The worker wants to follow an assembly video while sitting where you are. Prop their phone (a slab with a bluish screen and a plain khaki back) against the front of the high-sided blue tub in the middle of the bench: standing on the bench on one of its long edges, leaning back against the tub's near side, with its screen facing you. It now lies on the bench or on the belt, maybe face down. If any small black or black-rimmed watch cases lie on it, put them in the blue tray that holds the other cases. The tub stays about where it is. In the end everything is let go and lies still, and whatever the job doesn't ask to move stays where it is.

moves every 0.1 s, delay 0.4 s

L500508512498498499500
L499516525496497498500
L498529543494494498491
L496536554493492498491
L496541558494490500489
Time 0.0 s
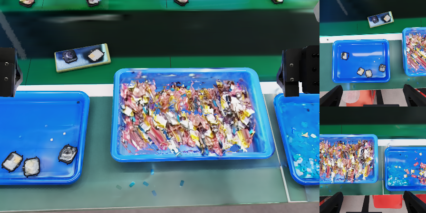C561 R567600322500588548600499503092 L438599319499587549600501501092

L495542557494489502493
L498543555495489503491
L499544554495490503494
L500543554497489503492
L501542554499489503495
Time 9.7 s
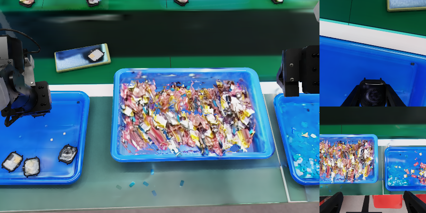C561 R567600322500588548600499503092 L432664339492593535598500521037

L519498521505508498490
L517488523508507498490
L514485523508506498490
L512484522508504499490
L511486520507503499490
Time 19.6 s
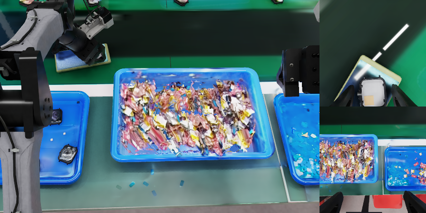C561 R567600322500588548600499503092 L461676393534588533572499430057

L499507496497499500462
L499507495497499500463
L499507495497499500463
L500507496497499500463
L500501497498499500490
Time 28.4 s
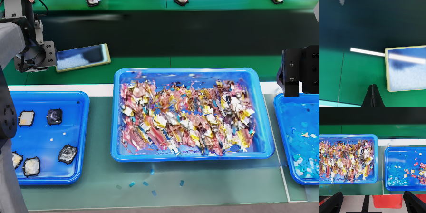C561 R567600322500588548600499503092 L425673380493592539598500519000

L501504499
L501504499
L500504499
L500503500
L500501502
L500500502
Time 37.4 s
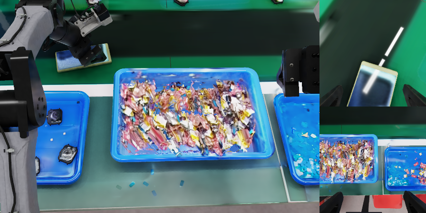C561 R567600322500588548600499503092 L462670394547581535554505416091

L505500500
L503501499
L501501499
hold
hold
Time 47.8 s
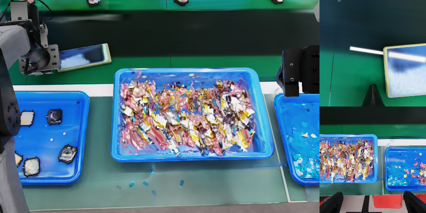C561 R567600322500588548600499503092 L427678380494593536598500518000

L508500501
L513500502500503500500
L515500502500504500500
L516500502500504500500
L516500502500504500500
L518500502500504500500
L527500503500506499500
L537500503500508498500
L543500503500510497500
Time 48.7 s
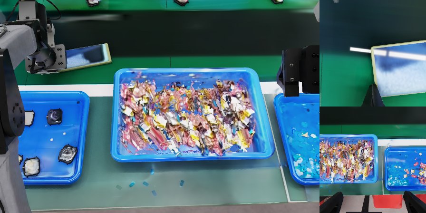C561 R567600322500588548600499503092 L431678380494593536599501515000

L545501502500510497500
L545502501500510496500
L546503499499510495500
L549503498499511495500
L554504496499512494500
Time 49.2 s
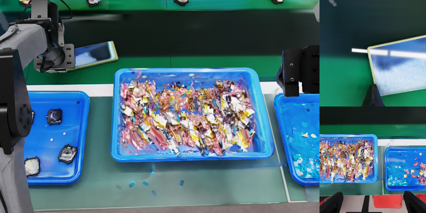C561 R567600322500588548600499503092 L436677381492593537599504511000

L558506495498513493500
L553506493498512493500
L523498496500505495500
L499490500502500496500
L489476500504498497500
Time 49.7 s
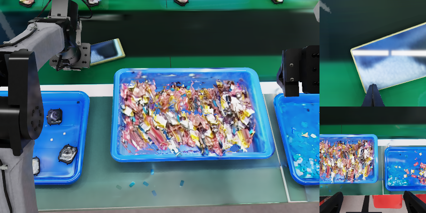C561 R567600322500588548600499503092 L450676383495592538600505501000

L490462499507498497500
L495453502508505496514
L500445504510512496508
L503460507507519495515
L504476507503523494508
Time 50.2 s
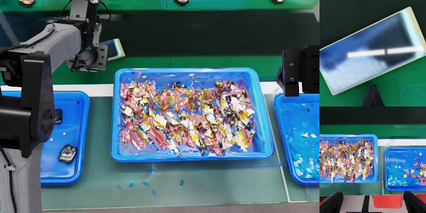C561 R567600322500588548600499503092 L460676382500592538600502493000

L505486509502526494519
L505496508501528494513
L506507505500530495520
L507511503499530495514
L507507505502530495520
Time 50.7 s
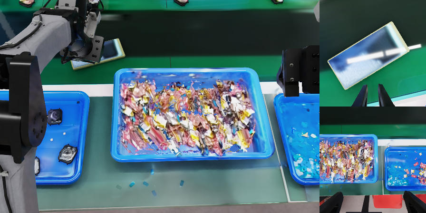C561 R567600322500588548600499503092 L460667383508590542598500482017

L507502507505530494513
L506500508507529493521
L505500508508527494515
L504500506506522494508
L504499505506520494514
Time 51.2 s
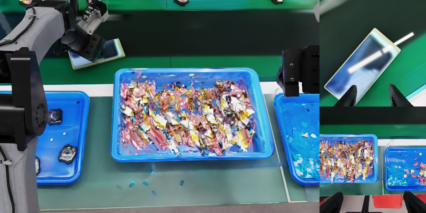C561 R567600322500588548600499503092 L462668388525589538586497449053

L504498505507519494514
L503498505507518494507
L502499504507518494508
L501499505508517494508
L501499501505513494500
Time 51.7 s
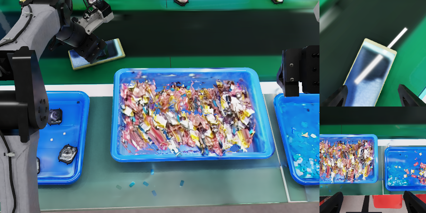C561 R567600322500588548600499503092 L463669392538585536569500428080

L501498499503508495500
L501497498502505495500
L501497498501504495500
L500497498501503495500
L500497498500502495500
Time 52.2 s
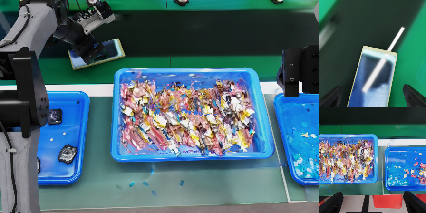C561 R567600322500588548600499503092 L463669395545582536556505417091

L499498499500501496500
hold
hold
hold
hold
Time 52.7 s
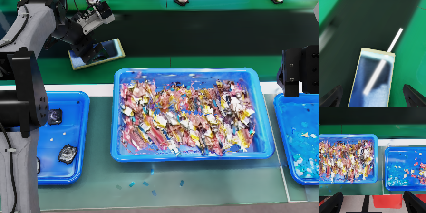C561 R567600322500588548600499503092 L463669395549580535553505415091

hold
hold
hold
hold
hold
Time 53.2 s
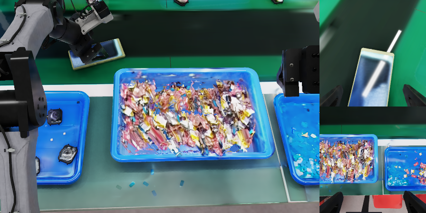C561 R567600322500588548600499503092 L463668394550579535553504415091

hold
L493501499502503498500
L487501498504507496500
L477503497506512493500
L469504496508515491500
L472503495508515491500
L480502492507515492500
L495499491505512494500
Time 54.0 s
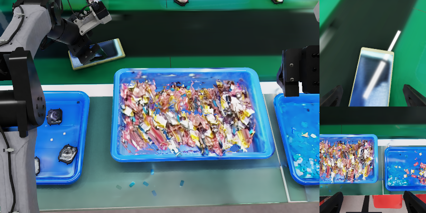C561 R567600322500588548600499503092 L461669394553577535550505413091

L504497492502509495500
L509497492500506496500
L508498495500504497500
L507499495499502498500
L506500495
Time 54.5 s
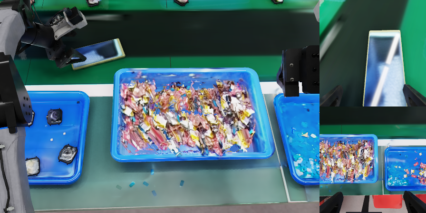C561 R567600322500588548600499503092 L449670394563570534539510409091

L505501495
L505501496
L504500497
L503498499
L502498499
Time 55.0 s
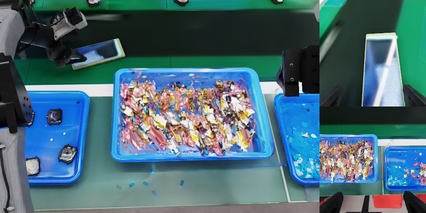C561 R567600322500588548600499503092 L450670394565568533536510407091

L501497500
L500497500
L500496501
L500496501
L499495501
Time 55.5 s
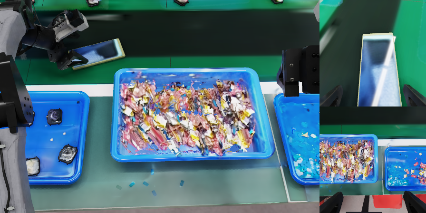C561 R567600322500588548600499503092 L451671393566568531536508407091

L499495501
L499495501
L499496501
L500496501
L500496501
L499496501
L499495502
L499495502
L500495502
L502502500500500500500
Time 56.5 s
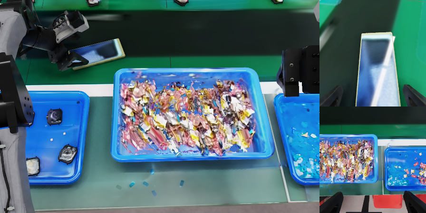C561 R567600322500588548600499503092 L451671392566568531536507407091

L504509499498501500500
L505516497497501499500
L505520497496501499500
L503521497496500499500
L502524496495500499500
L502527496495500499500
L502528495494500499500
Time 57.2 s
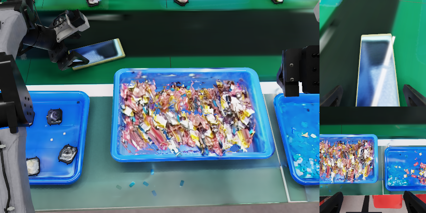C561 R567600322500588548600499503092 L452671392566568531535508407091

L502531495494500499500
L502534494493500499500
L502536493493500499500
L502536493493500499500
L502536493493500498500
L502535494493500499500
L502534494493500499500
L502534494493500499500
L502534494493500499500
L502531495494500499500
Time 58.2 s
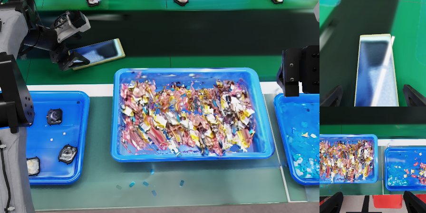C561 R567600322500588548600499503092 L452671392566568530535507407092

L501520497496500499500
L500508500
L498507500
L498507499
L498507499
L498507499
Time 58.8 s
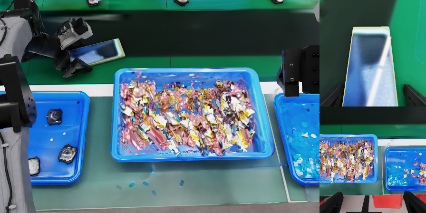C561 R567600322500588548600499503092 L453678391568568527535501406092

L498506499
R492503501500500504500 L498506499499500502460
R484506503501501508500 L498506499499500502460
R475507506502501513500 L497500500501500502460
R467506509504501518500 L497495502502500503460
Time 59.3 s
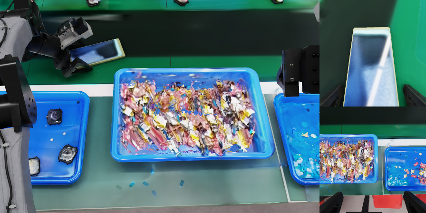C561 R567600322500588548600499503092 L453678391568568527535501406092

R464502510507501520500 L497481502504500503460
R463501511507501520500 L497466502506500503490
R461502510507501521500 L503445502508497504490
R461503510506501521500 L508424503509494504490
R461505509505501521500 L518407499509489504490
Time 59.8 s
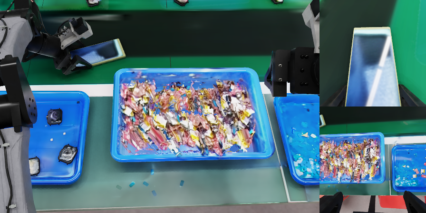C561 R562604323492588547600508502092 L453678391569568526535501406075

R462504509504500521500 L527393500511484502490
R461503509505500521500 L535391492510480498490
R461502509505500521500 L538394489510477495490
R461501508505500521495 L538406482509475491490
R462500508505500521495 L537417477508473488490
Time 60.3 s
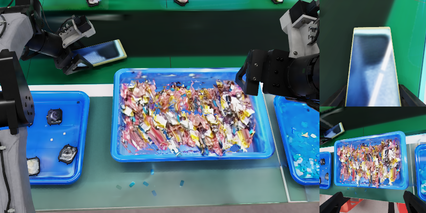C561 R550608325475584548596528500092 L456672386563573526540498409075

R462500509505500522500 L535426472508473485490
R462500508504500522500 L535427472510473483490
R461499508505500522500 L533429472512475480490
R461498508505500522500 L532430473513475478490
R462497508505500522500 L529433472513477476490
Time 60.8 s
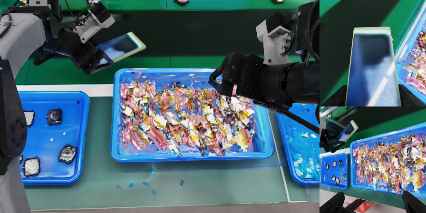C561 R537614326459577549588547499088 L472653372557574535561490422075

R462496509505500522500 L527437472513478475490
R462497510505499521500 L524440472514479473490
R461497509505499521500 L522443472514480472490
R462500511503499519500 L519445473514481471490
R463504513501498518500 L517445474514483470490
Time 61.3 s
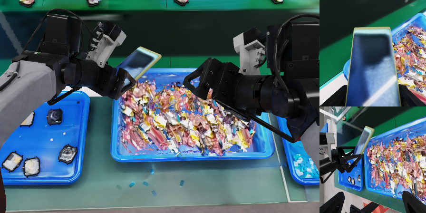C561 R525620328445568549576565497088 L486647351556569545578474443075

R467504515500497514500 L515449478513487472490
R470507514499496511500 L514452482512491474490
R474503513499496508500 L510451496514494480490
R476499511500495506500 L507451506517496484490
R480500511500495504500 L505449513519497488490
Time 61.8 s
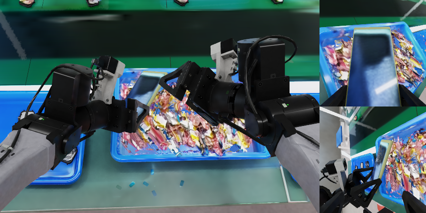C561 R513625330433557548563578495088 L493647331560560553580453463075

R483498512501495502500 L504450513520498489490
R485497512502496500470 L504451512519499491490
R487499511502496499470 L504451511519499491490
R490498508502496499484 L504454511518499492490
R494497507503497499500 L503461510516499493490
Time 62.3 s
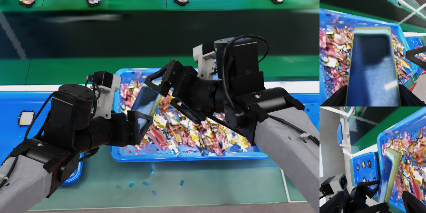C561 R506631333430558543560579491088 L495647325563556554576442471075

R495494506503498499500 L503473508512500495490
R496494505503498500500 L502483506508500497490
R496494504503498500500 L501490504505500498490
R496495504503498499500 L500495502503500499490
R497496503503498500500 L500497501
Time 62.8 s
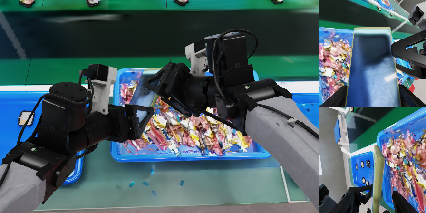C561 R503633335430559540561579491059 L496638327565546561573441466075

R498497502
hold
hold
hold
hold
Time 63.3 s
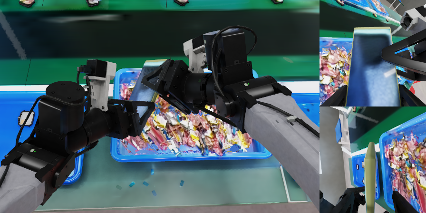C561 R503631336429558540561579494059 L496635328566541563572442462075

R498498501500500500476
R497496501500500500476
R497495501500500500460
R498496501500500500464
R499498500499501500478
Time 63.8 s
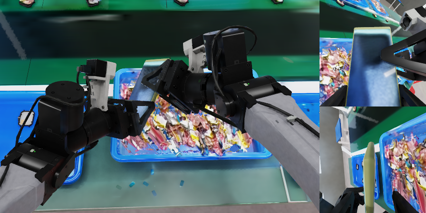C561 R503631336429558540562579494059 L496634328566540563572442462075

R499499499499500500490
R500499499499500500490
R500499499499500500490
L500501499500500500518
L500501499500500500518
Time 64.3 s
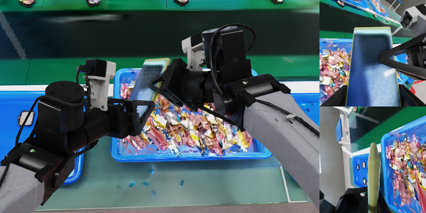C561 R502630337429558540562579495011 L496634328566540563572442462075

L490495491499500501517
R499497500 L480495482497500502500
R500495498503497499490 L469493478493499506500
R501495495503493498490 L464497478489498510500
R503496492504491497490 L464501480484498514500
R504497487504486496490 L464499482482498516500
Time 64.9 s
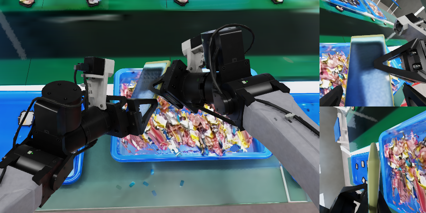C561 R502632336430560539562578493011 L495630328566536566571443459091

R505499482503482496490 L463500482481497518500
R505498481502481497490 L467505482480497516500
R507500480503480497490 L467507481479497517500
R507503477502479496490 L464508483478495518500
R506504478501480496490 L466510485479495517500
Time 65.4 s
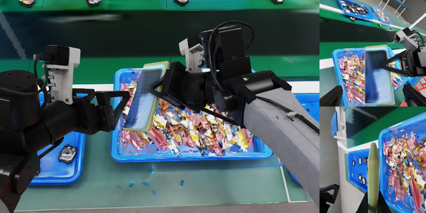C561 R502631334430562536566575499011 L483620325559540570578449464091

R507503477502480496490 L464508484479494518500
R508502476502479495490 L461507483478493518500
R508501477501481496490 L463507485479493517500
R509502476501480495490 L461505484479493517500
R510503475501480495490 L460505482478493518500
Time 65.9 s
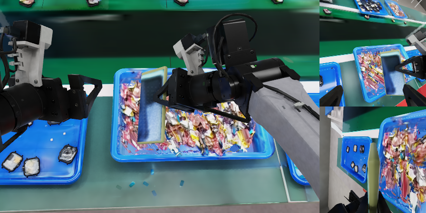C561 R505632329430567523571568520011 L469610324544557569589462474091

R510504476500482495490 L464506482479493516500
R511505476500482494490 L463503482479493517500
R513507475500482492490 L461503480478492517500
R514507477499484492490 L463504482479493515500
R516509476499483490490 L465506481480493514500
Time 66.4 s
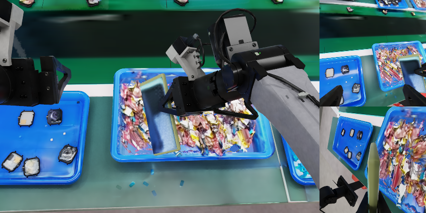C561 R508632323433573511570558540011 L456602324526570567596477487091

R517510474500481488490 L468507479479494513500
R518511471500478486490 L477510481481495510500
R519511468500476484490 L485514482483497506500
R518509466499475484490 L492519481485498503500
R518508464499474485490 L494518484486498502500
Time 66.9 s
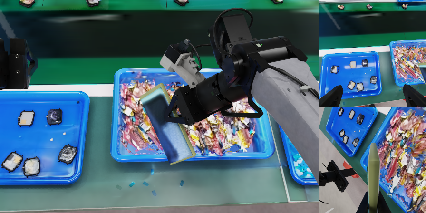C561 R510632319438578503566550556011 L444596324509578562600492496091

R519506463499474486490 L495516486487498501500
R520505462499474486490 L495516487488498501500
R520503461499474486490 L496513488489498501500
R521501461500473486490 L498510489492499500500
R523502460500473485490 L500506491494499500500
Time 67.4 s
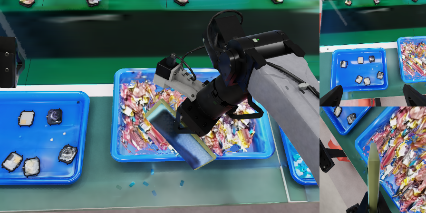C561 R516635313454589495553532579011 L440595322501582557600499499091

R525504459500474485490 L501503494497500500500
R526508459499474484490 L501501497
R528514459497475483490
R528521465498475483490
R527525472499475483490 L501499502
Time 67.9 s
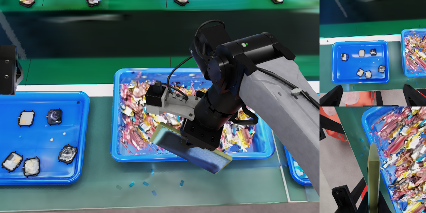C561 R519636306469595489532521592011 L438598320499587550600500501091

R522529485500481486490 L501499502
R516530497501487490490 L501499502
R512528505502492493490
R510527505500494494490
R510525501498496495490
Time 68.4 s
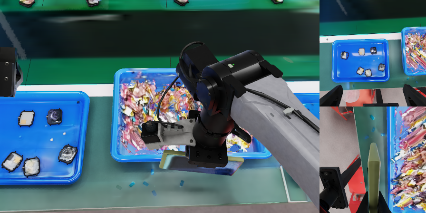C561 R525641299490599488501512599011 L438598319499587548600501501091

R510524497496499496490
R510521493494501496490
R510520492493502496490
R510520491492503497490
R510520492493503498490
